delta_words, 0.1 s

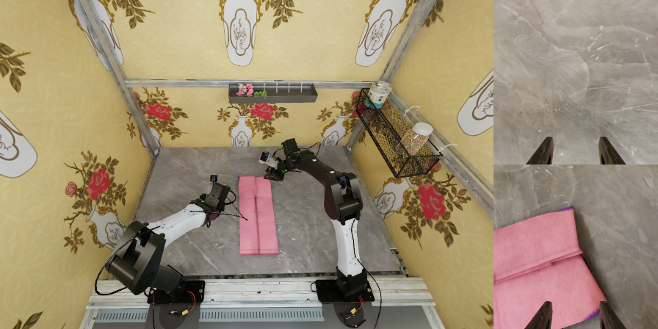R 98 793 605, -64 74 19, 28 -1 96, 40. L -159 785 463, -20 71 68, 98 19 9, 39. Camera 877, 0 77 64, 100 0 0

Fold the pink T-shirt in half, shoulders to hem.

R left 38 down 17 away 12 tipnear 1 ccw 3 tipleft 2 open 1 L left 28 down 1 away 6 tipaway 1 cw 4 tipright 6 open 1
